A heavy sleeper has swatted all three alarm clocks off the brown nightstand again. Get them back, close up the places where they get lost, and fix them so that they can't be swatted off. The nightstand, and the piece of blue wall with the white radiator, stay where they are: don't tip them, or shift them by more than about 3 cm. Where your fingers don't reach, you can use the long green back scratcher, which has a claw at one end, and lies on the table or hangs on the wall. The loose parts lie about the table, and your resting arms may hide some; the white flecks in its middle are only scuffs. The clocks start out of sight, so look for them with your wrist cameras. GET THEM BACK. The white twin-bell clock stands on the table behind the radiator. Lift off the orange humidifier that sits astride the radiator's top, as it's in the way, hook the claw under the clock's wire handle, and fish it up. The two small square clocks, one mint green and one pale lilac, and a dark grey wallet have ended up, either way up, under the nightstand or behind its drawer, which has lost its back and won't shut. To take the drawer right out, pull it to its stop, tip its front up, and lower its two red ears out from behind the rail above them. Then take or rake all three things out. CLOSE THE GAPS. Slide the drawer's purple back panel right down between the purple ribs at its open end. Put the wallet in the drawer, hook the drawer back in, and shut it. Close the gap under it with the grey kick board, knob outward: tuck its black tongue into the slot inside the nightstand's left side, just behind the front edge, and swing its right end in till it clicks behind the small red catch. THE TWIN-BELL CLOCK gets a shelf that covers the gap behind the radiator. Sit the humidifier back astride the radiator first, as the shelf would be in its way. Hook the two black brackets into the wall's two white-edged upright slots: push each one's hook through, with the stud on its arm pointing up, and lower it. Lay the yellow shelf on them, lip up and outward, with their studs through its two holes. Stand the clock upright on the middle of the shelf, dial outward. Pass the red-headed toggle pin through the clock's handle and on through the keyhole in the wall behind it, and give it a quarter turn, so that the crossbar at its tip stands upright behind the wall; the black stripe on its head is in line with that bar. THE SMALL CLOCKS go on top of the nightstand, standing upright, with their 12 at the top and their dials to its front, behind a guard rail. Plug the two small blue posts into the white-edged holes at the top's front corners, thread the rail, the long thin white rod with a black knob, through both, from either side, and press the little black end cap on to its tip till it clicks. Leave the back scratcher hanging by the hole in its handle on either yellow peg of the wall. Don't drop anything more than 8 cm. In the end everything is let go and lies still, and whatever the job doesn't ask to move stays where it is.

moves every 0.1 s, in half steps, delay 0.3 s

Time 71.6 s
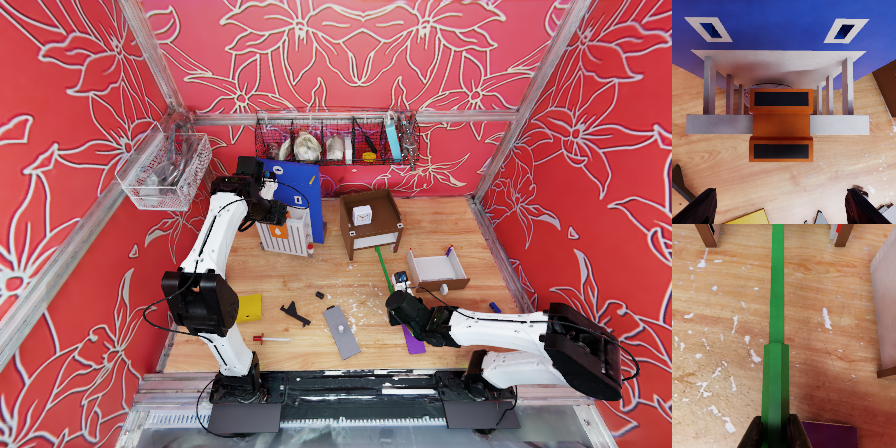C549 R542705344488570571598499518016 L448656388510588546598499480078

R458456580516498518490
R453450600519500520490
R447442619523500522490
R443426612529502527490
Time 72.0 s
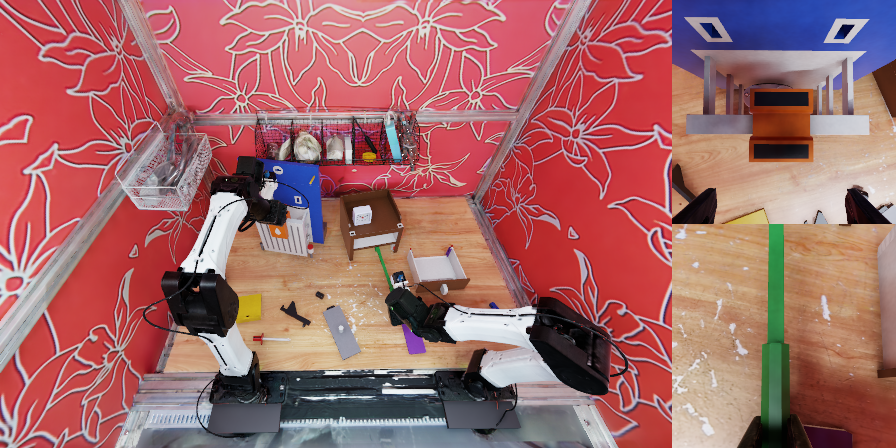C549 R544709345490575566598494521016 L448656388510588546598499480078

R500500500500500500490
hold
R502498492
R503498495
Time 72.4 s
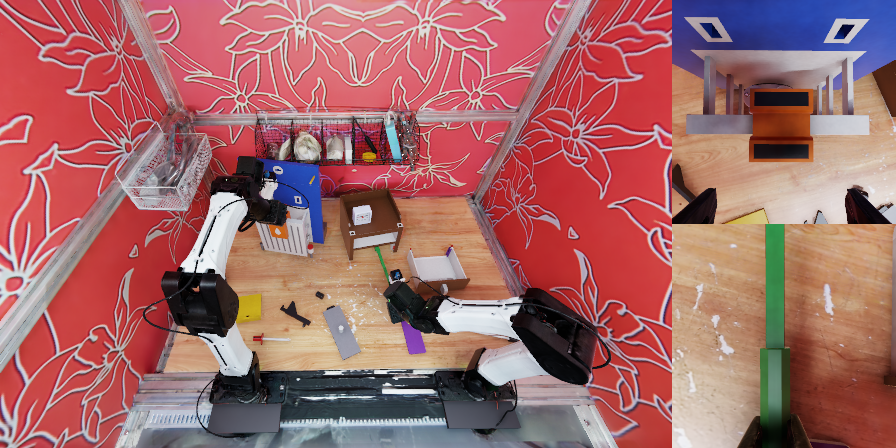C549 R545713346493580559597491523016 L448656388510588546598499480078

R505502469496504503490
R512508446489506504490
R516512448488506503490
R506518450478506505490
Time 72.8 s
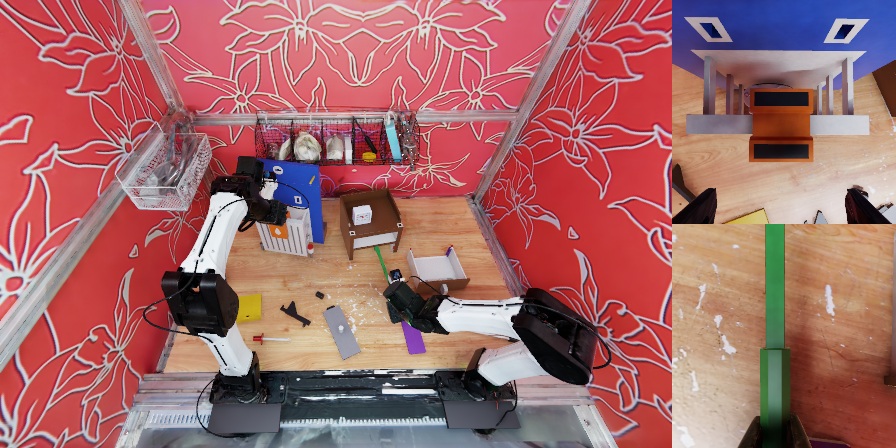C549 R545713346493580560597491523015 L448656388510588546598499480078

R495524454472506507490
R490522460472504507490
R476514471478504510490
R474512479481504511490
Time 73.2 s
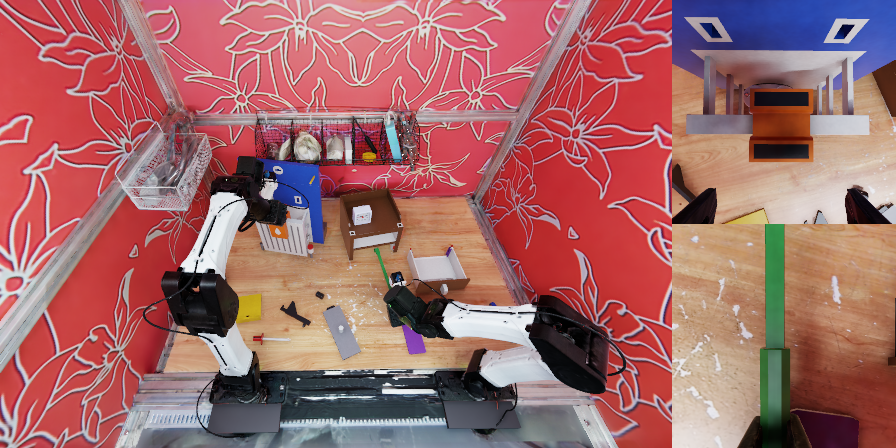C549 R544711342490581558597496522016 L448656388510588546598499480078

R475516482482502509490
R482516483485502508490
R491522482485500504490
R498526481487500500490
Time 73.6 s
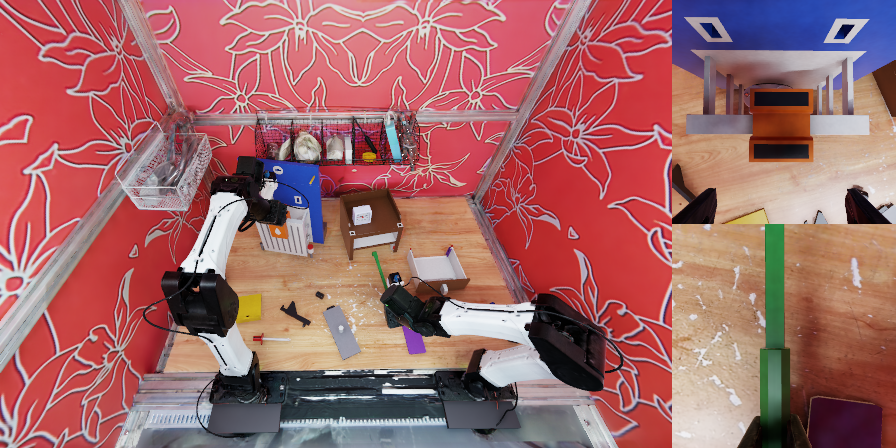C549 R540710340487584553598502521016 L448656388510588546598499480078

R502530481487500499490
R504530482490500498490
R503528484490500498490
R503526484492500498490
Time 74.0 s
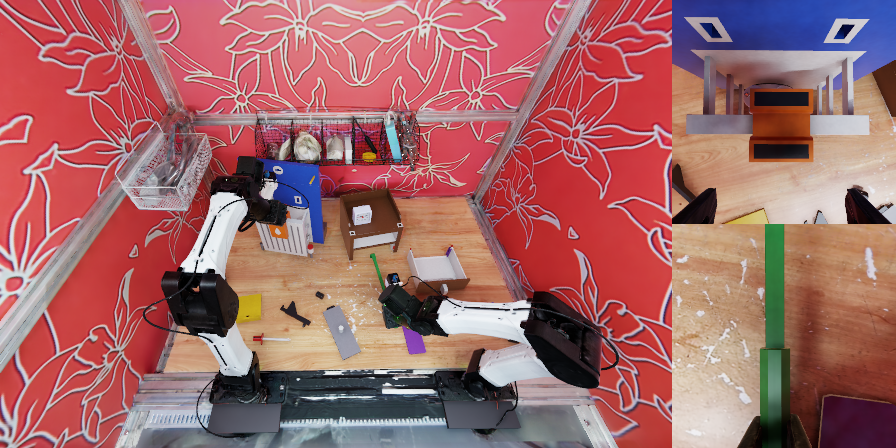C549 R539712339486585550598505520016 L448656388510588546598499480078

R506524483492500498490
R505520485491500500490
R508522484491500500490
R508522484492500498490
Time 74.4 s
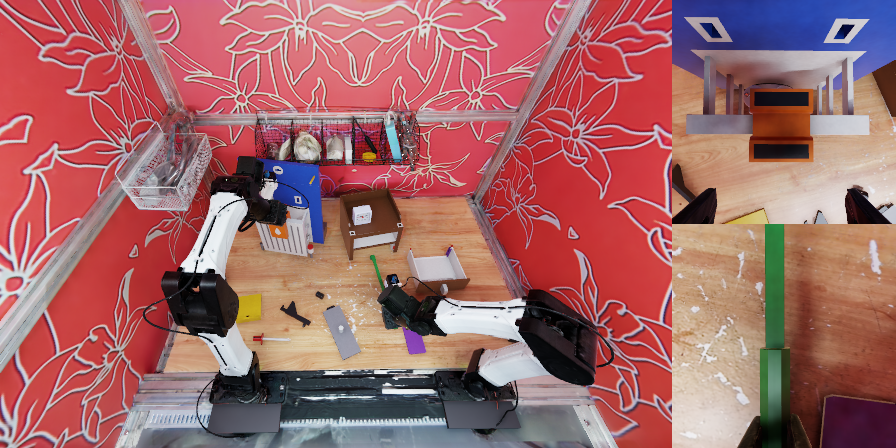C549 R539713339486586549598504520016 L448656388510588546598499480078

R508522484492500498490
R508520484492500498490
R507516486492500498490
R503510493
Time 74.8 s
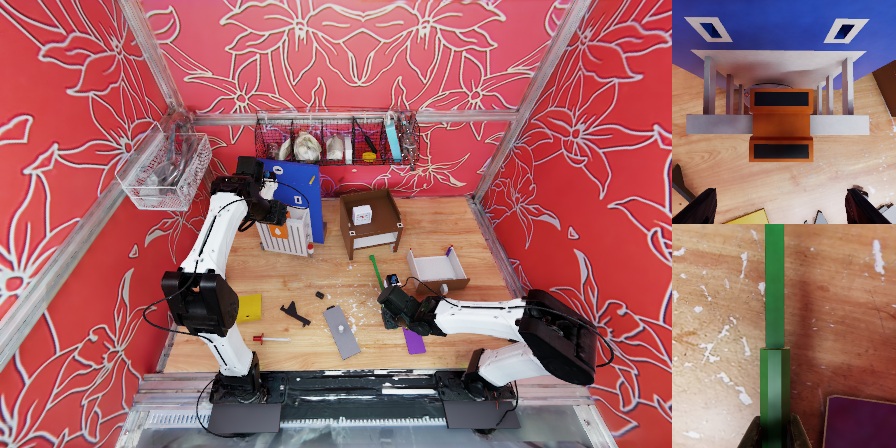C549 R538713339486586549598505521016 L448656388510588546598499480078

R502504496
R504502497
hold
hold
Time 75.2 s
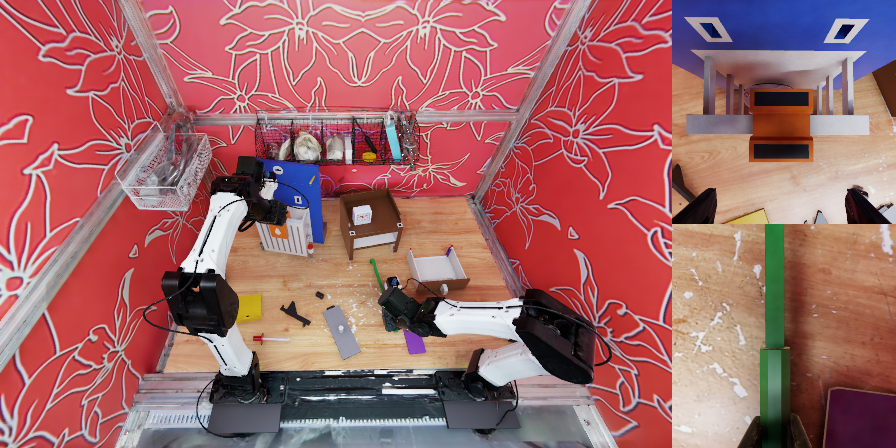C549 R539715337486587546598505520016 L448656388510588546598499480078

hold
hold
hold
hold
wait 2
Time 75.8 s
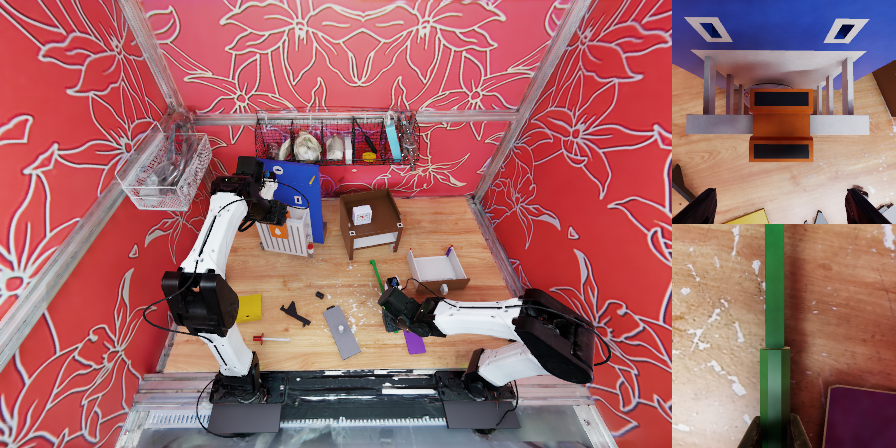C549 R539716337486588546598505520016 L448656388510588546598499480078

R499500502
R499502502
R499502502502500501519
R499502502502500501519
R496500503502500501516
R496500503
R496500505
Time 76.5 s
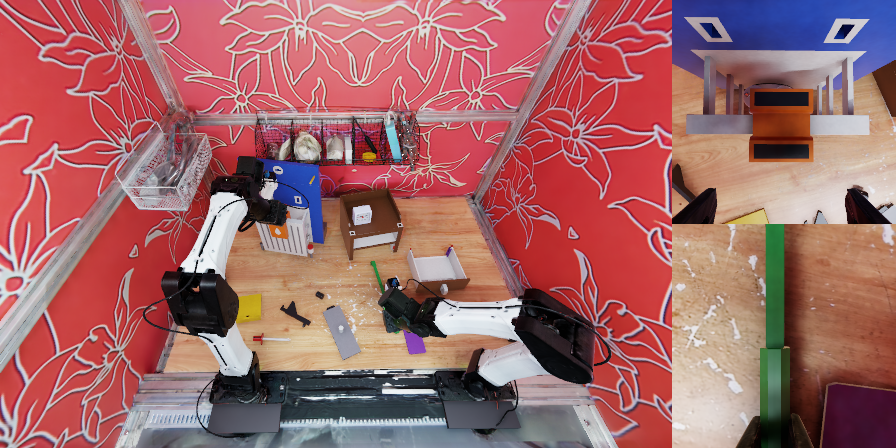C549 R540716336487588545598504520025 L448656388510588546598499480078

R497500505
R498488499513502501500
R501478494522502501500
R504478486536502504500
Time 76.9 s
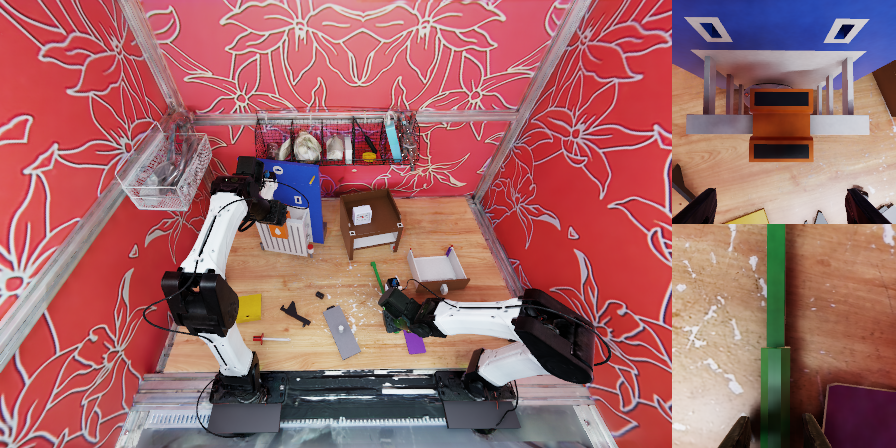C549 R540716336486588546598505520033 L448656388510588546598499480078

R505476489546504506500
R506482492548508507500
R504480500547510509500
R501476507543512511500
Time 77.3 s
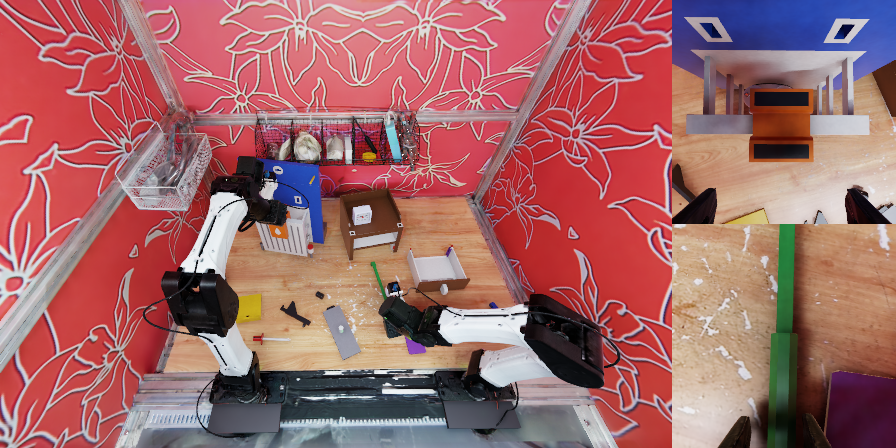C549 R539715334485584551597504523033 L448656388510588546598499480078

R500474509541512511500
R501476507541512511500
R504482502540510510500
R506486505530510507500
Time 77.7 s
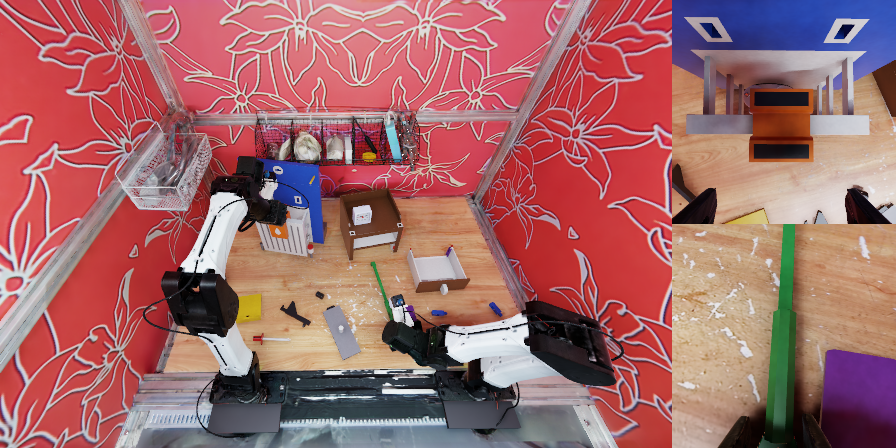C549 R540715330483571569597499525033 L448656388510588546598499480078

R505484509521510508500
R500482513512508508500
R502486510509506504500
R504492506506504501500
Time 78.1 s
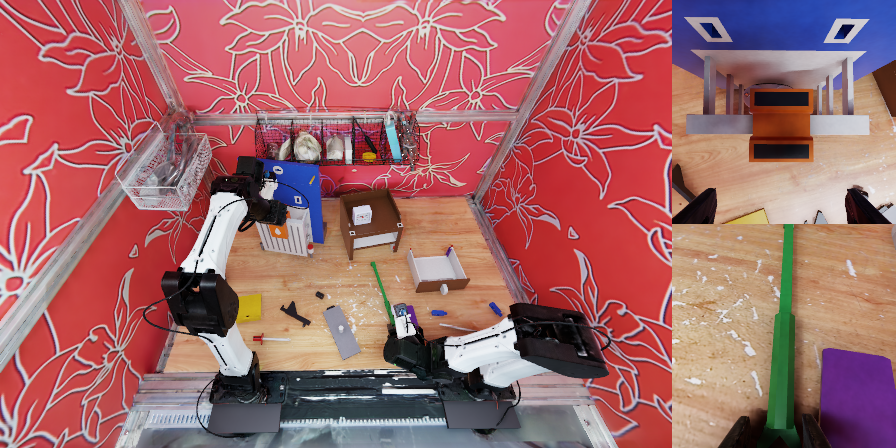C549 R540714329482560578597497524033 L448656388510588546598499480078

R505494504504504500500
R505496503
R504498502
hold
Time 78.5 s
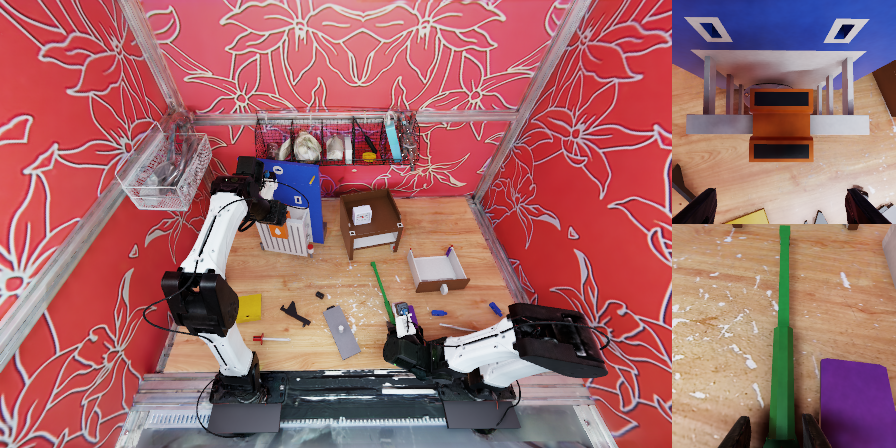C549 R540712330483556581598500521033 L448656388510588546598499480078

hold
hold
R496506509
R490510517501498503500
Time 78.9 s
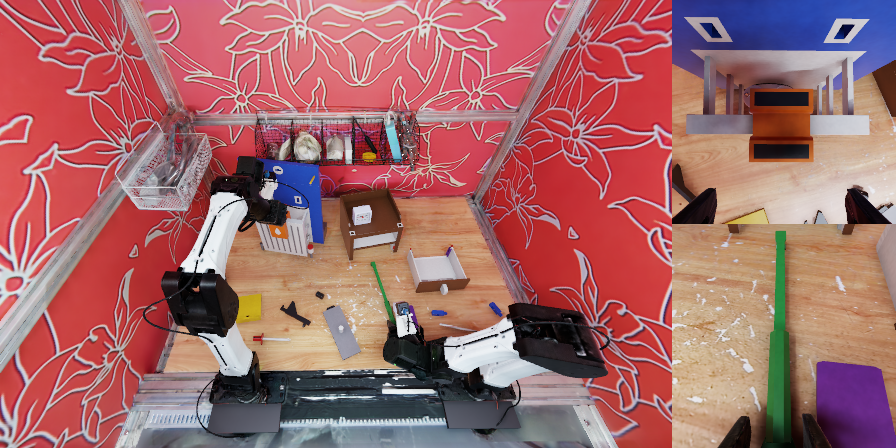C549 R540712330483555582598500520033 L448656388510588546598499480078

R486512520
R482510520500494504500
R479506512499492506500
R482506509498494504500
R489512508
R496516509496496498500
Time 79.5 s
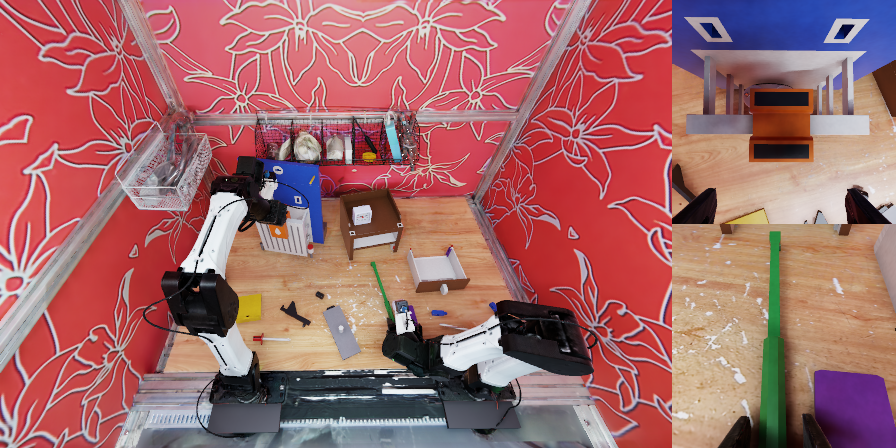C549 R541713333485554583598499518033 L448656388510588546598499480078

R498516508496498498500
R494510504
R493508501496496500500
R491506500496494500500
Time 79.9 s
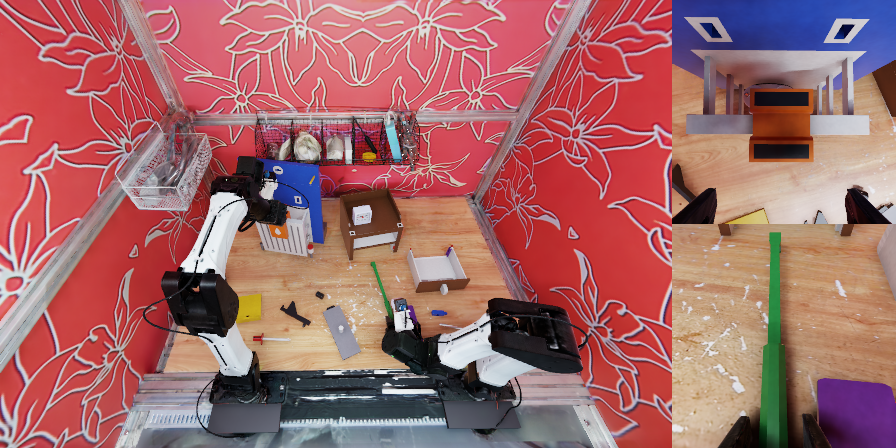C549 R540715335485553583598499518033 L448656388510588546598499480078

R491506500496494500500
R492506498496494500500
R492506498496496500500
R494504499
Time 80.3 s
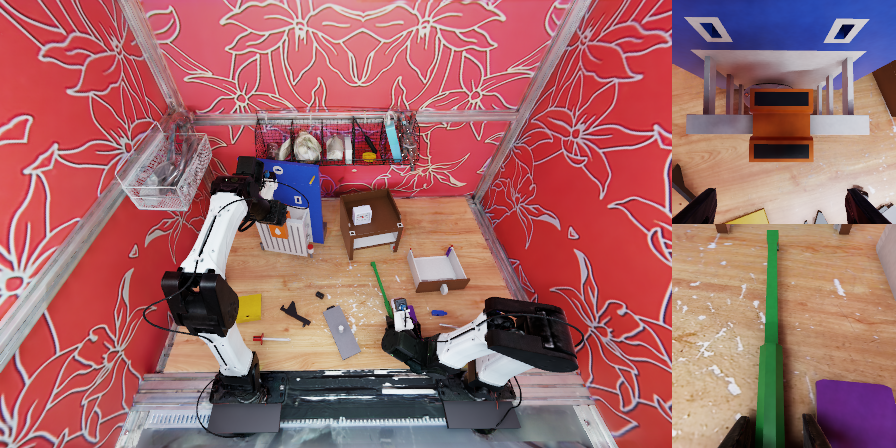C549 R541715335486554583598499518033 L448656388510588546598499480078

R496504500
R496504498
hold
hold
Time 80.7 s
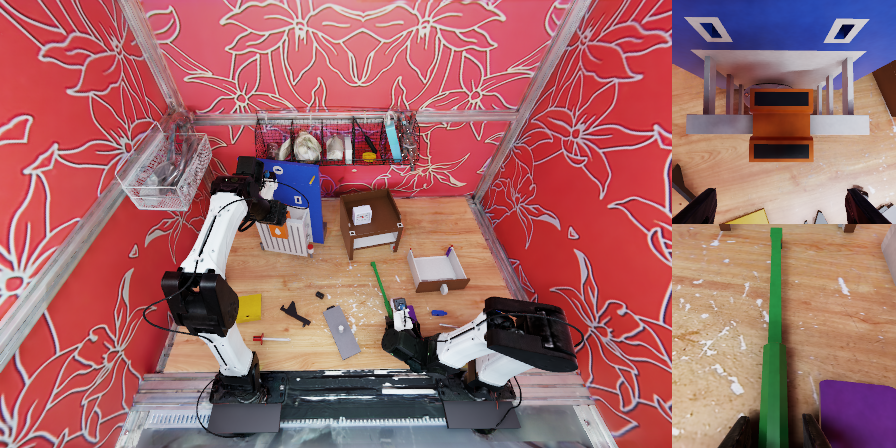C549 R540715335485554582598499519033 L448656388510588546598499480078

hold
R498502499498498499467
R498502499498498499467
R503502499501500498478
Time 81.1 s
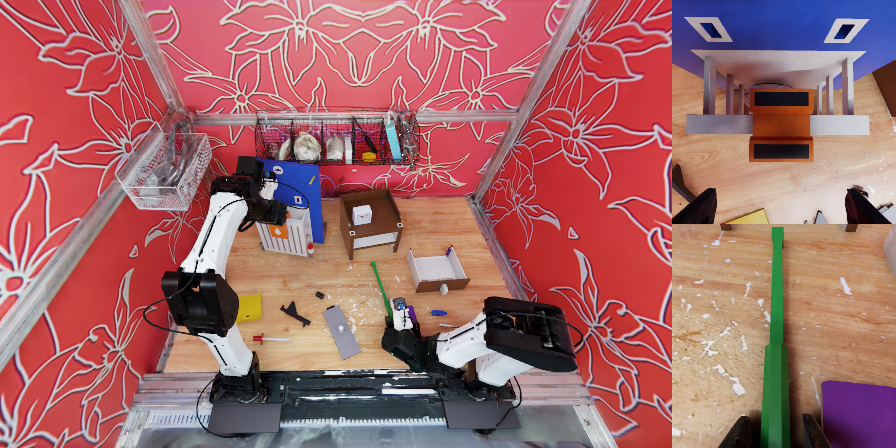C549 R540715336484555582598500519033 L448656388510588546598499480078

R503502499501500498478
R503502499501500498478
hold
hold
hold
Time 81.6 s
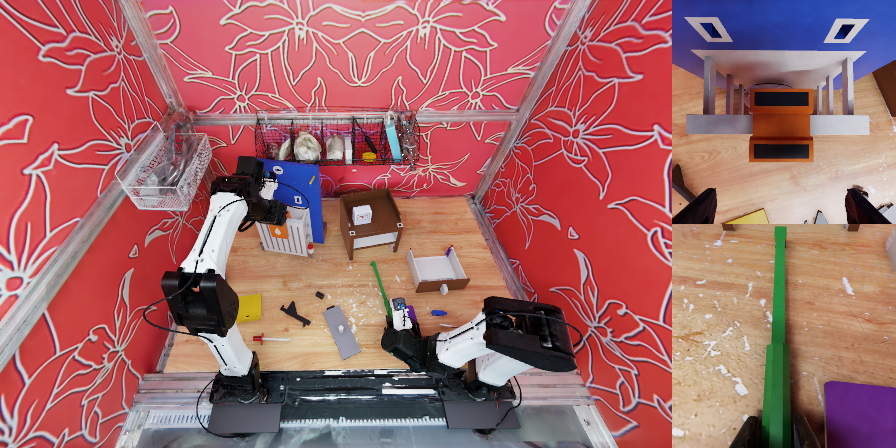C549 R539715336484555582598500519023 L448656388510588546598499480078

hold
hold
hold
R504502500
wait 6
R503502499498500499514
R503502499498500499509
R503502499498500499507
hold
hold
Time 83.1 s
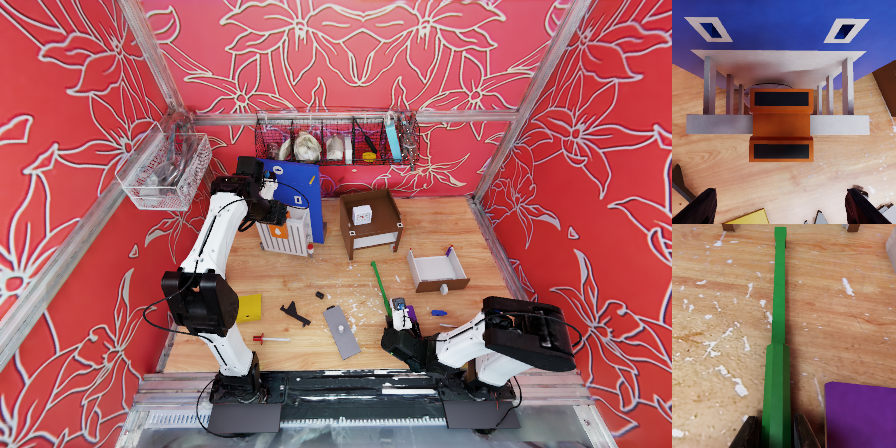C549 R539715336484554582598500519028 L448656388510588546598499480078

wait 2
R498500504
R498500510
R497500516
R495498515
R495498511
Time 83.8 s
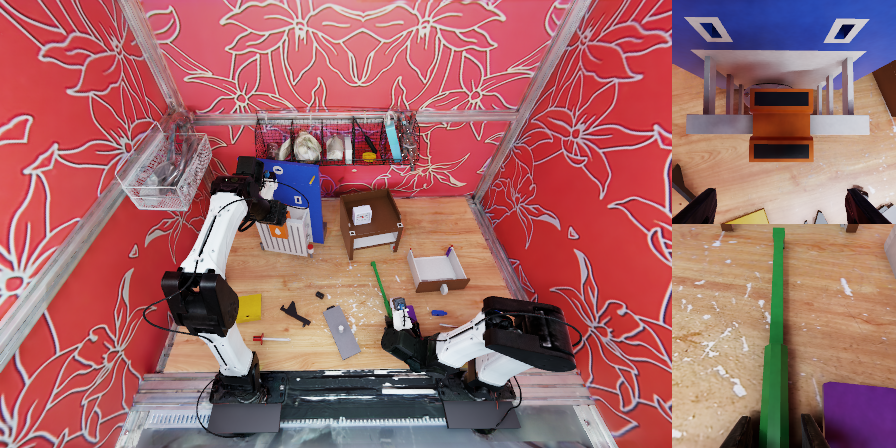C549 R540715336484555582598500519031 L448656388510588546598499480078

R495498506
R496500505
R496500505
R496500505
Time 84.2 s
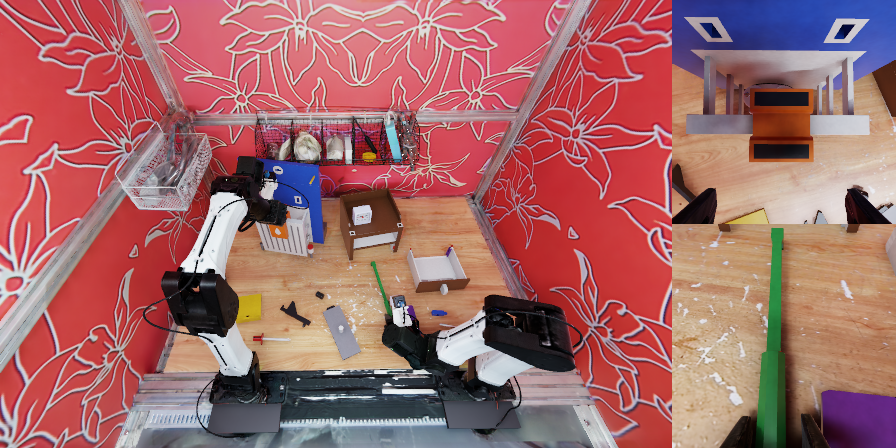C549 R540715337484555582598500519031 L448656388510588546598499480078

R496498505
R496498503
R496498503
hold
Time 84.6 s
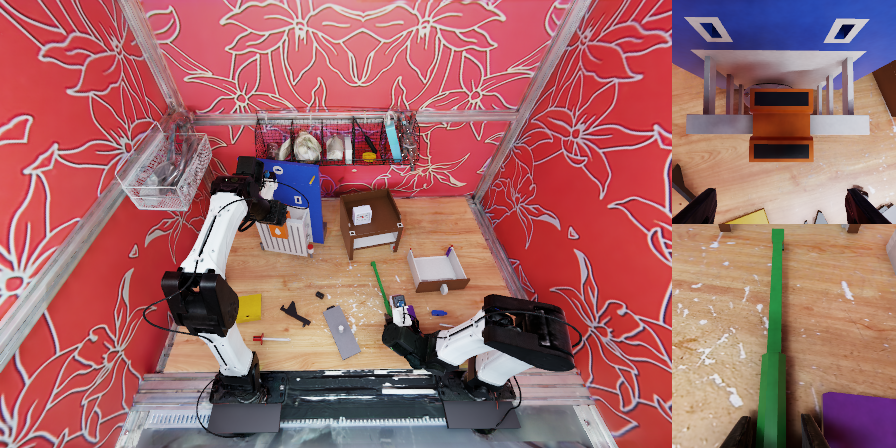C549 R540715338484555582598500519031 L448656388510588546598499480078

hold
hold
hold
R498500499502500501469
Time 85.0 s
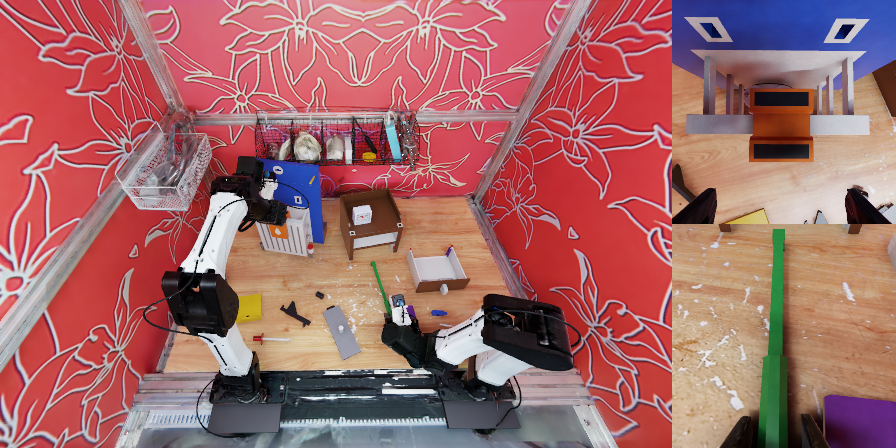C549 R539715338484555582598500519031 L448656388510588546598499480078

R498500499502500501469
R503500499502500501481
R501500498500500500481
R501500498500500500481
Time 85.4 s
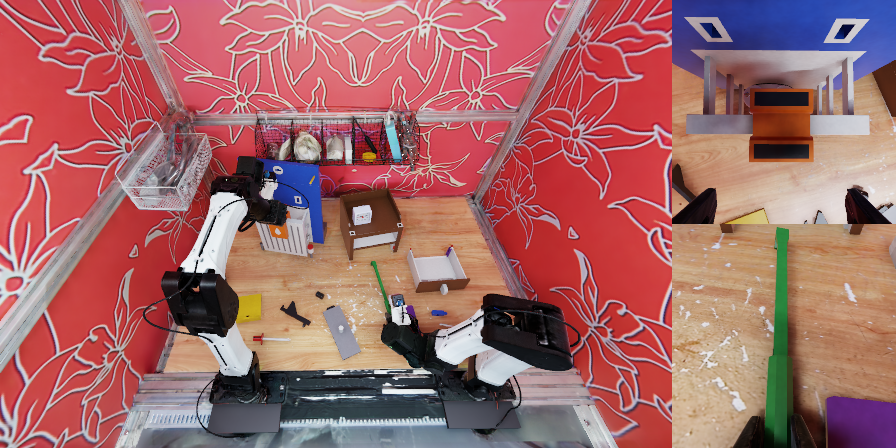C549 R539715338484555582598500520020 L448656388510588546598499480078

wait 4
R501500498500500500514
R501500498500500500509
R503500499500500500508
hold
hold
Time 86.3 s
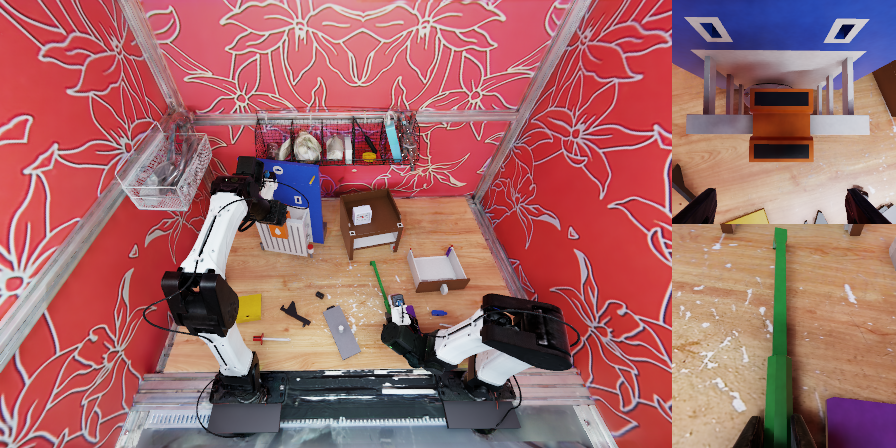C549 R539715338484555582598499520025 L448656388510588546598499480078

hold
hold
R499500497491500500500
R499500497483500499500
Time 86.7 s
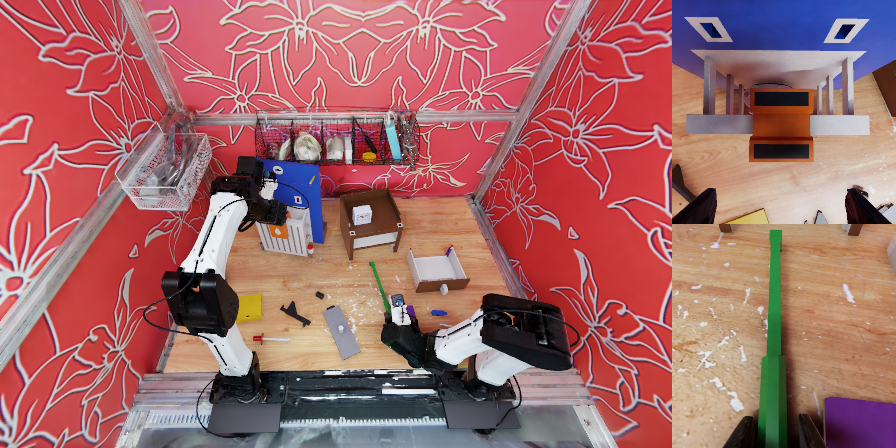C549 R539715338484555582598498520029 L448656388510588546598499480078

R501500498483500499500
R501500498489500499500
hold
hold
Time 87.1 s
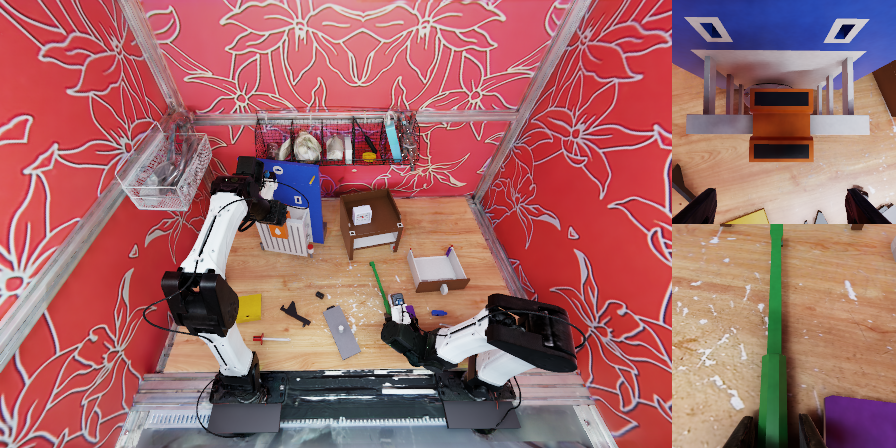C549 R539715338484557580598499520029 L448656388510588546598499480078

hold
R500500500497502501471
R500500500498502499471
R502500501500502500484
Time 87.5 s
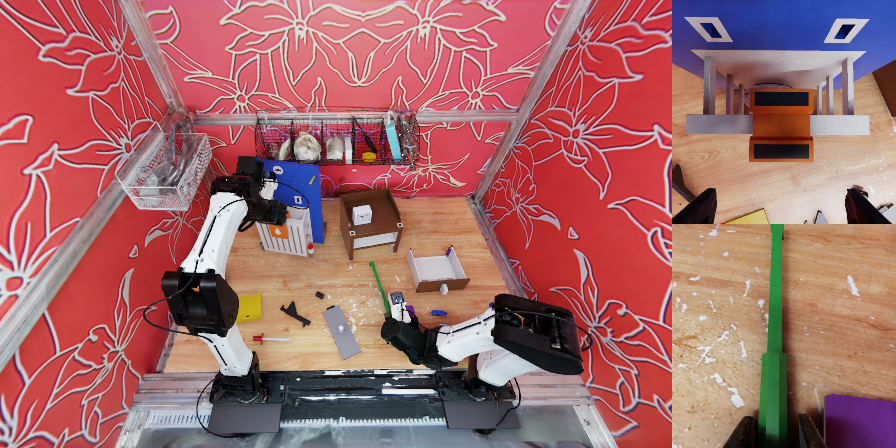C549 R539716338484561578598499521029 L448656388510588546598499480078

R504500502500502500484
R502500501500502500484
hold
hold
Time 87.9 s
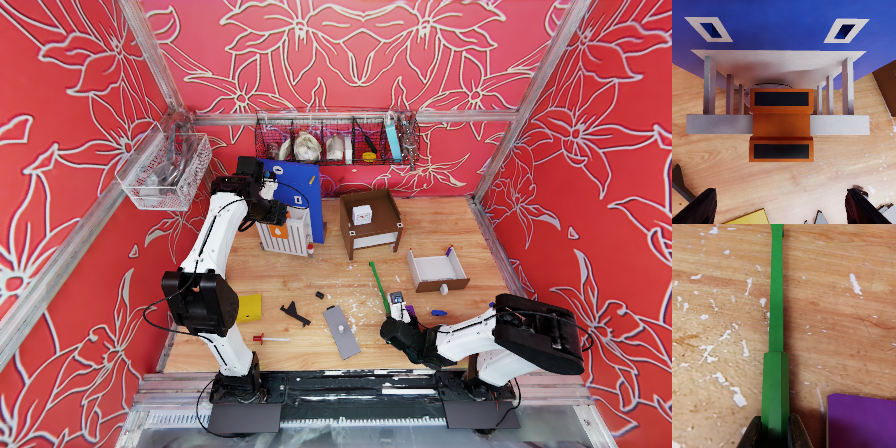C549 R539716338484562577598499521017 L448656388510588546598499480078

hold
hold
R509490500496498494490
R515480496493496488490
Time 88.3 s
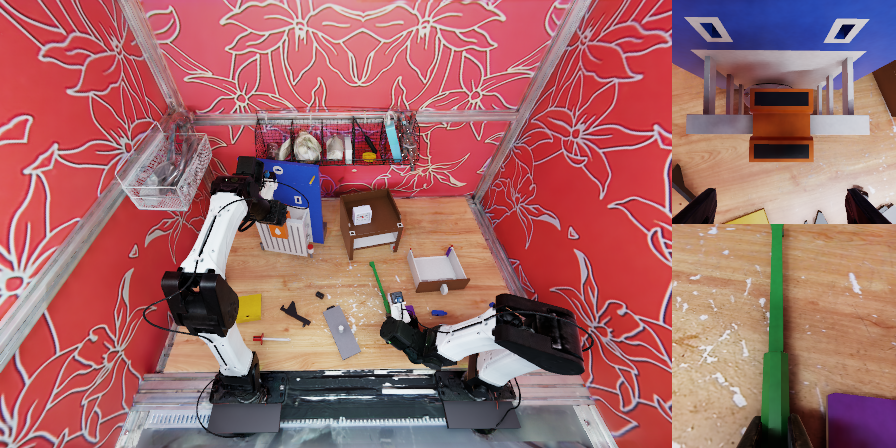C549 R539716338484562577598500520017 L448656388510588546598499480078

R518470504492498489490
R516466514490500493490
R511456529496504500490
R504446539501508507490
R492452532505504509490
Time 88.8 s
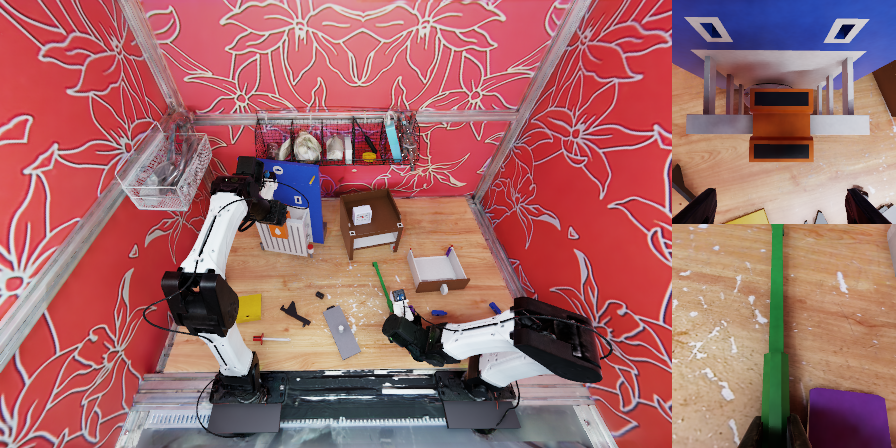C549 R542713337487566574598497520016 L448656388510588546598499480078

R480460524507500510490
R474466517509498509490
R474468517511498510490
R474466519512498512490
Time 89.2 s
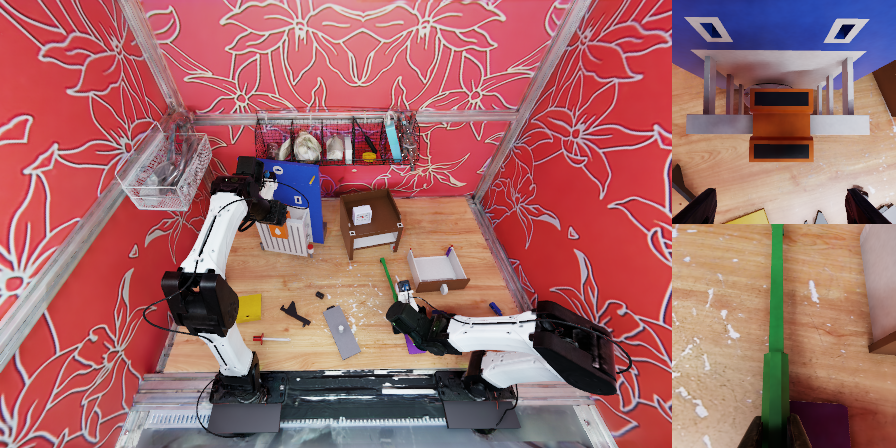C549 R546710340492570571599496515016 L448656388510588546598499480078

R474466519512498512490
R475468519512498512490
R479472517510500511490
R486480511507500508490
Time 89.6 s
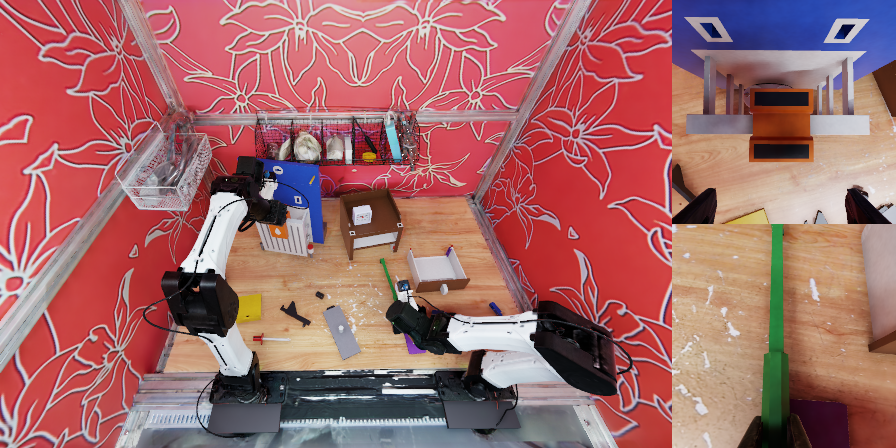C549 R546710340492570571599495515016 L448656388510588546598499480078

R495490506505500504490
R500496504
hold
R504502500
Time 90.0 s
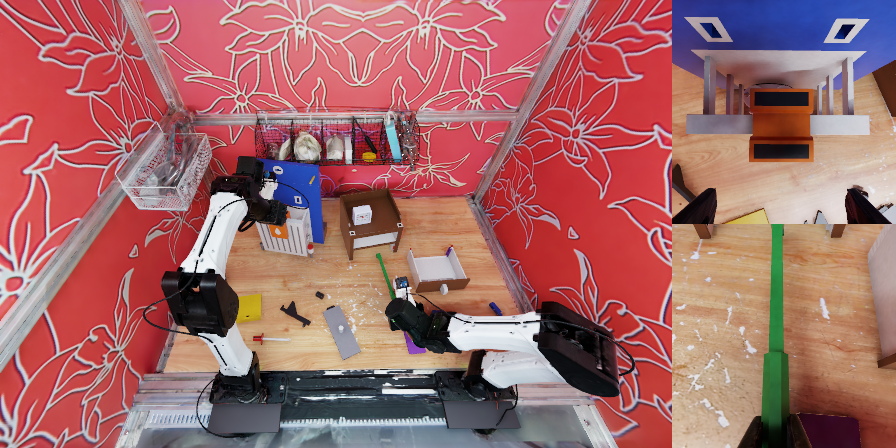C549 R543707342488567573599499516016 L448656388510588546598499480078

R505504498
R505504498
R505504498
R505504498
